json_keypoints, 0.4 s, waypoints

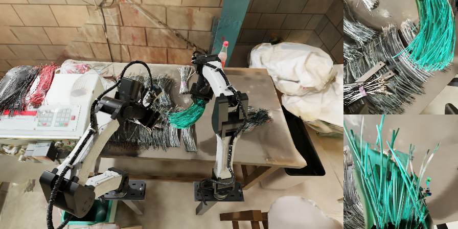R 377 -138 152, -1 0 -100, -31 -95 1, 38. L 247 72 242, 44 -46 -77, -69 -72 4, 79. Camera -187 -4 877, 56 0 -83, 1 -100 1
{"right": {"points": [378.4, -137.6, 271.8, 386.4, -110.3, 151.6, 368.1, -165.8, 152.0]}, "left": {"points": [194.2, 127.5, 334.3, 212.6, 36.1, 244.0, 280.9, 107.6, 239.8]}}

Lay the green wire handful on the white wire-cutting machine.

{"right": {"points": [379.1, -136.8, 272.4, 385.6, -114.3, 152.3, 370.8, -159.5, 152.4]}, "left": {"points": [208.1, 84.3, 314.9, 219.8, -14.2, 228.6, 302.1, 55.0, 227.7]}}
